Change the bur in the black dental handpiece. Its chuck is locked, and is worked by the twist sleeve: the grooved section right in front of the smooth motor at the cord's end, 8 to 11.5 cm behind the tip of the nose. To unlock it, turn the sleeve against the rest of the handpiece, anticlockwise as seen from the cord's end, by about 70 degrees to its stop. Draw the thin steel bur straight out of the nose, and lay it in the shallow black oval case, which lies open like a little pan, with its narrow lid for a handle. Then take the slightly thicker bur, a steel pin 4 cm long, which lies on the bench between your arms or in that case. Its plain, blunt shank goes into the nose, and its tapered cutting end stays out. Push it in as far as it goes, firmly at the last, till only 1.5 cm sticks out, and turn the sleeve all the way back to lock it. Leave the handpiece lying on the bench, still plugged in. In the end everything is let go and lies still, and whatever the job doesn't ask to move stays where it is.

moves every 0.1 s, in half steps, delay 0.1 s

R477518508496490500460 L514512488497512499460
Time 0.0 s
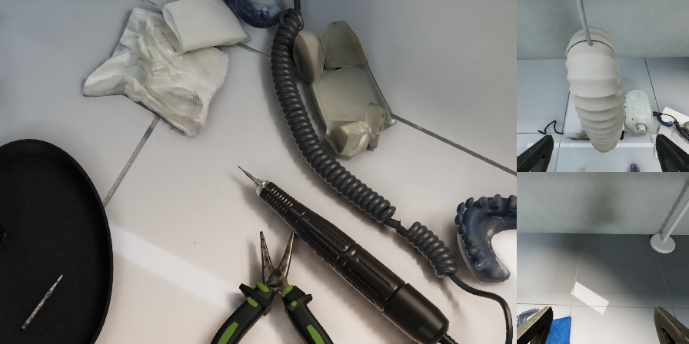C568 R601608284539554575589500454094 L444610369539556573588501452094

R454538515490478498460 L528524476492526497460
R451542514490478498469 L534526474492528497460
R445546511489476497489 L543530466489536497477
R442542510488474495495 L548534462488542495487
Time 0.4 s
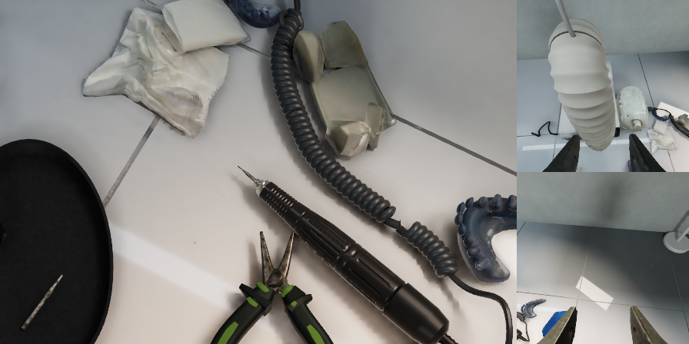C568 R594614287530557576593499464045 L447612367545558568584500445035

R450536508490478494500 L542530464488538495500
R448542509487476493500 L547534460487540496500
R446550510486476494500 L551536455486544494500
R454542508487480493500 L544532459488540495500
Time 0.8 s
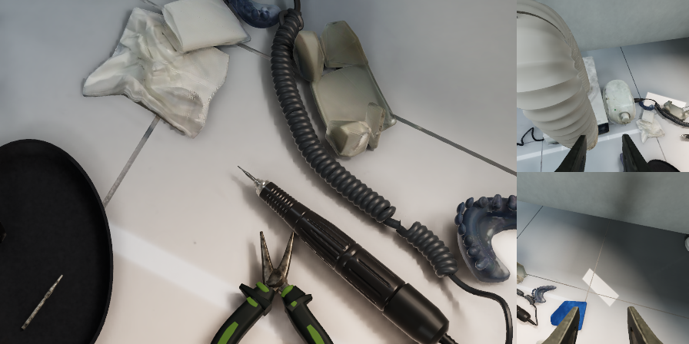C568 R584621290518562577598497479045 L452616363555560558574496433033

R453544509487478493500 L549536456486542494500
R451544510489478492500 L554534452486546494500
R457540509490480494500 L549530455487542493500
R455542512492480493500 L548532453486544494500
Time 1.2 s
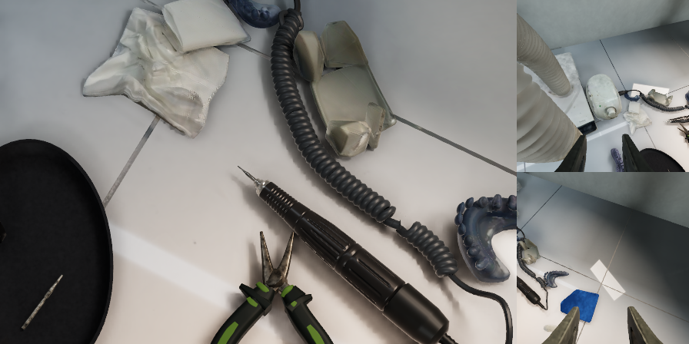C568 R574629292507568573600496495045 L458621359565562544562492422033

R455540517491478491500 L550534449485546492500
R457536518494480492500 L545530452486540491500
R458538519492478493500 L546532449485542492500
R456544523492478493500 L548530446485544492500
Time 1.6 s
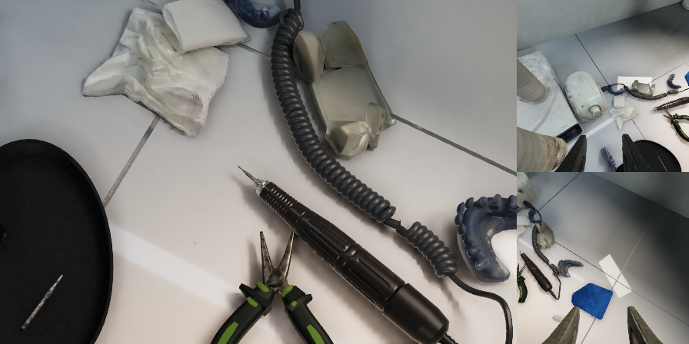C568 R566635293499571571600494507045 L463626355571563530548488413033

R461540520494480492500 L545526452485540492500
R457544522492478493500 L543530448484542490500
R454544524494476492500 L544530446484544490500
R458532524496478493500 L540526448484538490500
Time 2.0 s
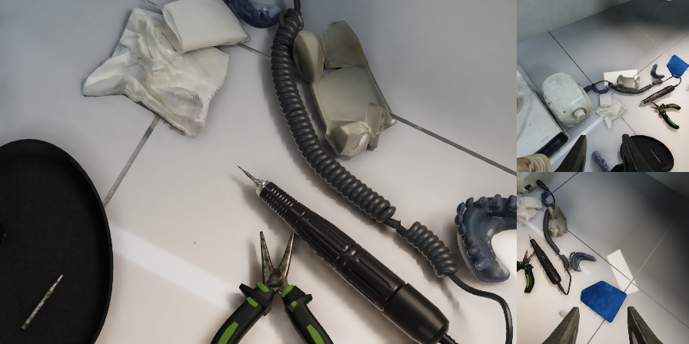C568 R557643296490576564597494522045 L469631351576564514532483407033

R454540524495476494500 L541526445482540491500
R452542525495476494500 L543526444482542491500
R457538522495478494500 L537524449482538491500
R452542520493476495500 L539524448482540491500
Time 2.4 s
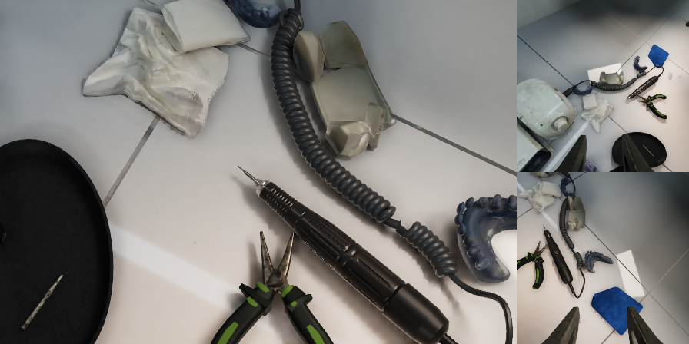C568 R548650298482580557593495536045 L475636347577564497515478404033

R448544525495474494500 L538524447481542490500
R453538522495476496500 L535520450481538490500
R448542522494474497500 L536518452481538490500
R444544522494472497500 L539516453481540490500
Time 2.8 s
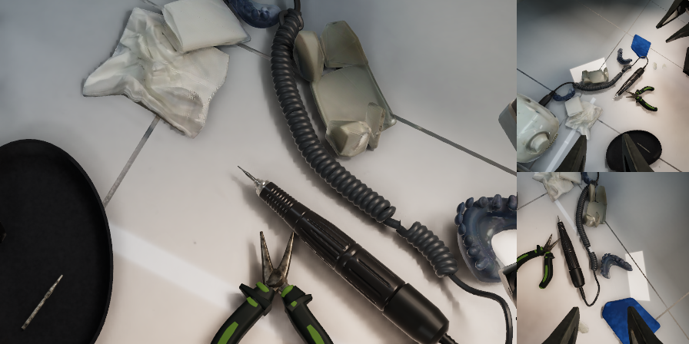C568 R541657301478584550588495547045 L480642343576563481499473404033

R449538520495476498500 L536508457483536489500
R444536522496474500500 L537506458482538487500
R438532528496470502500 L539504457482540487500
R440526527496472502500 L533502460482534487500
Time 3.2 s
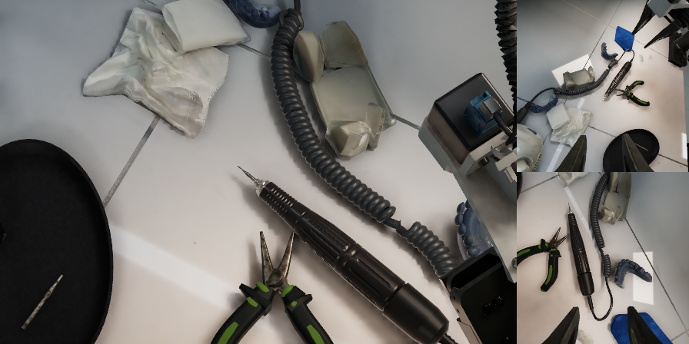C568 R534666302474588540581497558045 L486647339571561465481468407033

R434524530497470504500 L534506457480536488500
R432518533498470505500 L532504457478536489500
R436516533498472505500 L533500460479534490500
R456506523500480504500 L532504457478534491500
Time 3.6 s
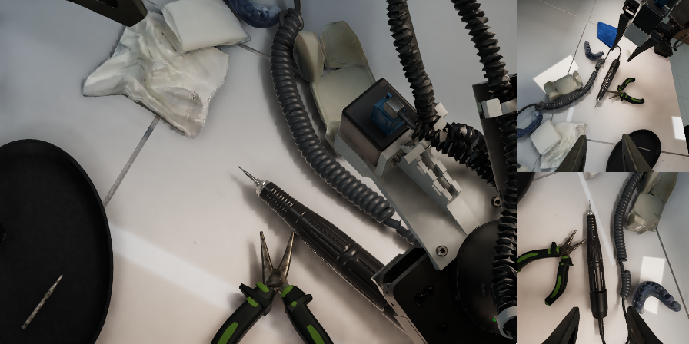C568 R525673305470590531573500569045 L491652336565558450464465413033

R473494514503488505500 L527502457478532491500
R483486511505492504500 L528502458476530492500
R483486511505494504500 L517494464477522494500
R483486511505494504500 L514490466478518496500
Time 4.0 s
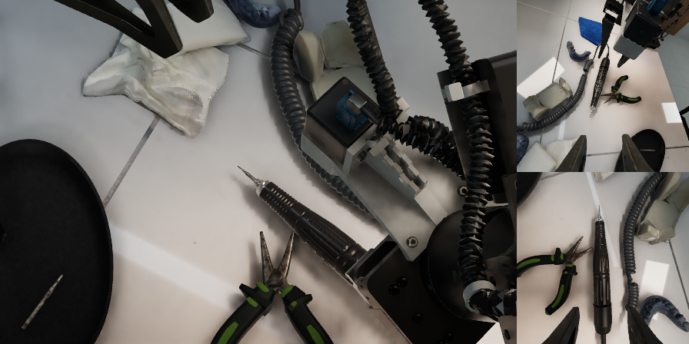C568 R524674306469590530571500571045 L496656333557555439451463421033

R485486510503494505500 L510486468478516496500
R487490509503496505500 L513488468476516497500
R493496504 L512490467477514499500
R497502499 L510488468475512499500
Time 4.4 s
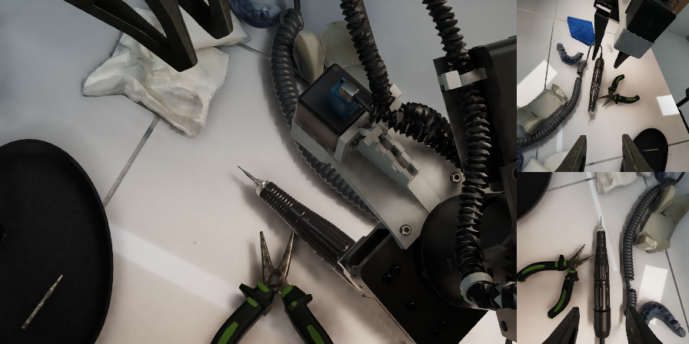C568 R522671307467589532569500572045 L498658332552553434444463426033

R499504498 L510486468475512499500
R501504497 L509488470476512501500
L506486472476508501500
L501480472479504502500
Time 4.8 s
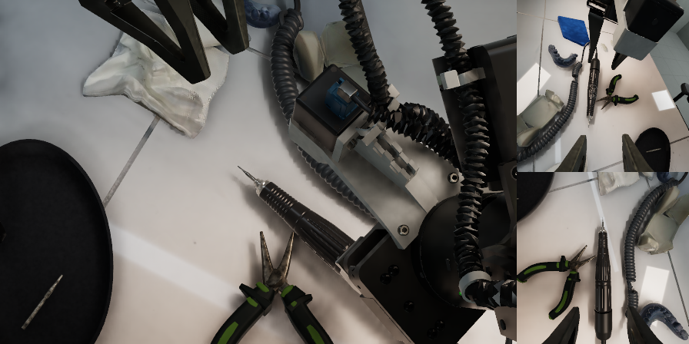C568 R522672307466589531569501572045 L500660331548552429438463431033

L499478476479500502500
L500476478479498502500
L500476478479498502500
L500478478479498504500
